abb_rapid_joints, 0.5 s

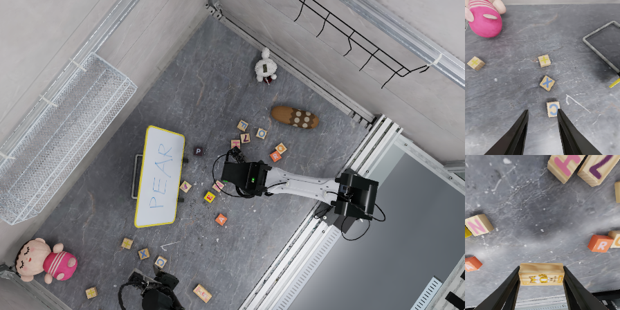R joints 25 98 67 -57 0 41, 272 -172 62, 1 1 -100, -28 -96 -1, 59. L joints -10 78 37 -8 -7 -7, 349 261 81, 66 0 -76, 0 -100 0, 45. Camera 321 -123 1210, 5 -6 -100, -80 -60 0
T_ROB_R: MoveAbsJ [25.2,98.3,66.7,-57.2,-0.4,41.0], vmax, fine, tool0;
T_ROB_R: g_MoveTo 58.8;
T_ROB_L: MoveAbsJ [-10.0,78.3,37.3,-8.0,-6.9,-7.3], vmax, fine, tool0;
T_ROB_L: g_MoveTo 44.5;

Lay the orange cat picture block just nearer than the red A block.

T_ROB_R: MoveAbsJ [37.7,102.5,70.7,-57.9,0.2,48.3], vmax, fine, tool0;
T_ROB_R: g_MoveTo 54.9;
T_ROB_L: g_MoveTo 44.2;
